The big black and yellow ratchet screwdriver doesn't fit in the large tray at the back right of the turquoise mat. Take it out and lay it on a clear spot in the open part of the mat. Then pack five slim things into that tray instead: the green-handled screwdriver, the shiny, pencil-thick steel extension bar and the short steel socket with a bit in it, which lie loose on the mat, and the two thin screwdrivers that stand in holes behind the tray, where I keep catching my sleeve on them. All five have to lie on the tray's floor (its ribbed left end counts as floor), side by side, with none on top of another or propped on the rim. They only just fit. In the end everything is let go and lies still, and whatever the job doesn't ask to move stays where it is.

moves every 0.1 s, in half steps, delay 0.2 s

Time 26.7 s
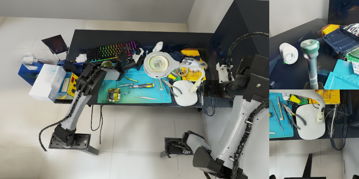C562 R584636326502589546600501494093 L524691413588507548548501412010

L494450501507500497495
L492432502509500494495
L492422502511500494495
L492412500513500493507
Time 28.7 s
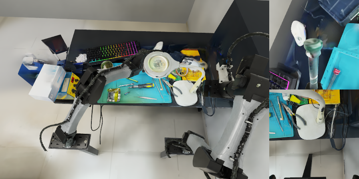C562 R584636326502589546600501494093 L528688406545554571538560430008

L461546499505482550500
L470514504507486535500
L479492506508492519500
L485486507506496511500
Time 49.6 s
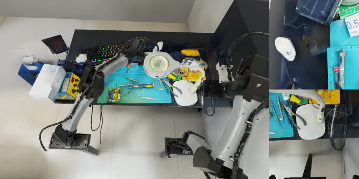C562 R584636326502589546600501494093 L529688410563564544503555417049

L410536436461530508494
L386554426449536510494
L378562413443540511494
L388556403443542509494
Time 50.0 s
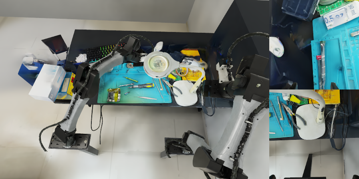C562 R584636326502589546600501494093 L520688402565570529492544411041

L396552394443542509494
L416538400448538506494
L430532412454534505494
L451526434464526501495
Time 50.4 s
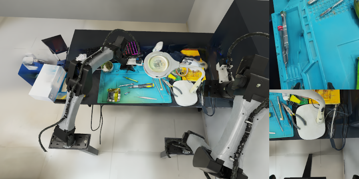C562 R584636326502589546600501494093 L503695394563578504477523405033

L464528452471518499500
L477538464476512501500
L485542476480506502500
L491542483482502501500
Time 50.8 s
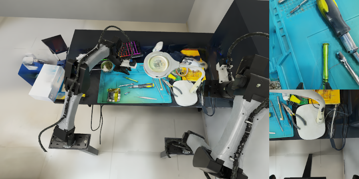C562 R584636326502589546600501494093 L495694385560578484464509407027

L494540489484500499500
L494538491484500499500
L494538491484500499500
L493534493486500501500
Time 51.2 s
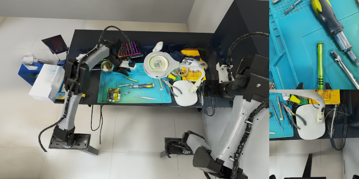C562 R584636326502589546600501494093 L494694383560578482462508408027

L495518497492498502500
hold
L503490504
L503490504
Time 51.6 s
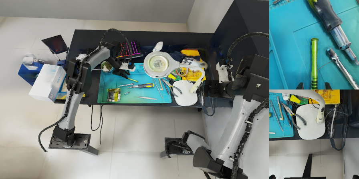C562 R584636326502589546600501494093 L493700382559577476462500408027

L503490504
L502492502
L500494500
L500496500
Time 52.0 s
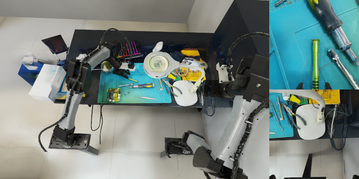C562 R584636326502589546600501494093 L493700382559577476462501408027

L500496500
L500496500
L500496500
L506504497500502500500
L509514492
L514528489
L518542486
L517540491
L519532494
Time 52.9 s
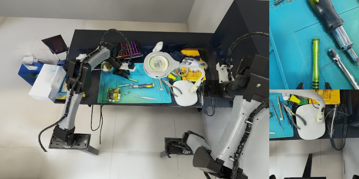C562 R584636326502589546600501494093 L493701382559577476462500407027

L516520497
L511518496
L507518495
L505516495
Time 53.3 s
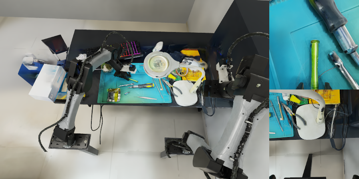C562 R584636326502589546600501494093 L495704381560577477462501407027

L505514493500504500495
L505514493500504500495
L505514493500504500494
L503514493498502500494
